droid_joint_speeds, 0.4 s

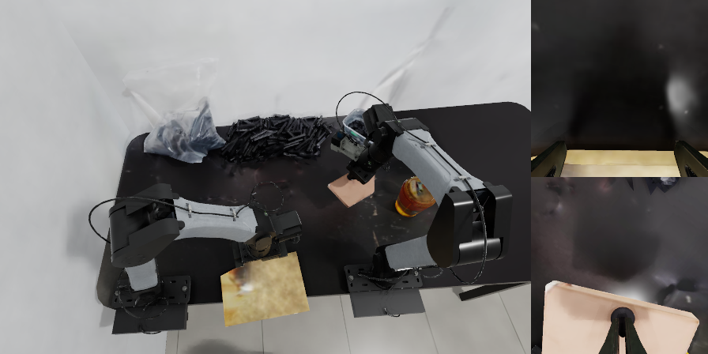R joints 5 79 59 -59 -9 -37, 262 -260 128, 17 18 -97, 69 -73 -1, 7. L joints -75 105 60 -46 -1 -85, 80 19 17, 2 1 -100, 16 -99 -1, 92. Camera -166 12 858, 51 -3 -86, -6 -100 -1

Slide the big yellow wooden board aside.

[0.00, 0.00, 0.00, 0.00, 0.00, 0.00, 1.00, 0.01, -0.02, 0.02, -0.03, -0.01, 0.01, 0.00]
